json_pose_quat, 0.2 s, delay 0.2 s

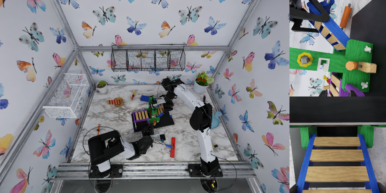R 394 -74 119, -6 25 -97, 98 19 -1, 83. L 251 19 99, 91 -35 -22, -31 -20 -93, 26. Camera -117 68 881, 63 0 -78, -1 -100 0
{"right": {"position": [0.394, -0.074, 0.119], "rotation": [0.101, -0.631, -0.765, -0.077], "gripper": 0.083}, "left": {"position": [0.251, 0.019, 0.099], "rotation": [0.270, -0.534, 0.572, -0.561], "gripper": 0.026}}

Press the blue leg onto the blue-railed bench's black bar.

{"right": {"position": [0.399, -0.075, 0.117], "rotation": [0.142, -0.617, -0.764, -0.123], "gripper": 0.042}, "left": {"rotation": [0.271, -0.534, 0.571, -0.561]}}
